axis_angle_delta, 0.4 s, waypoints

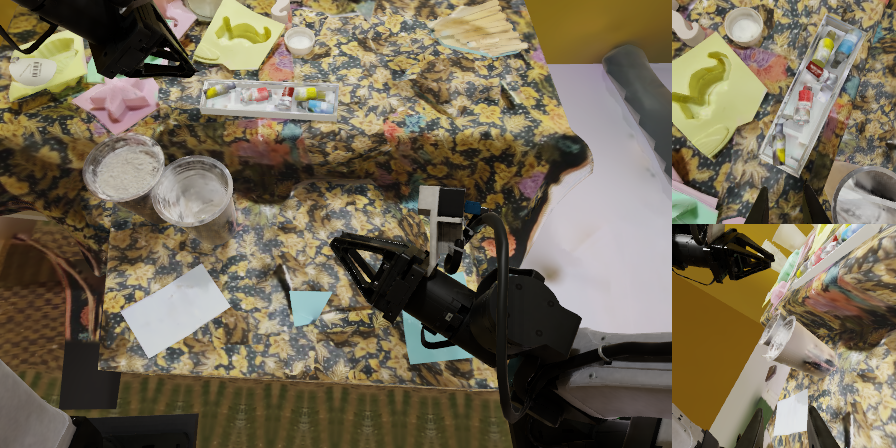R 225 14 139, 59 81 -4, 43 -36 -82, 26. L 427 198 209, 20 -50 -84, -92 -39 1, 20. Camera 71 40 562, 39 -3 -92, -3 -100 2

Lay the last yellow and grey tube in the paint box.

done
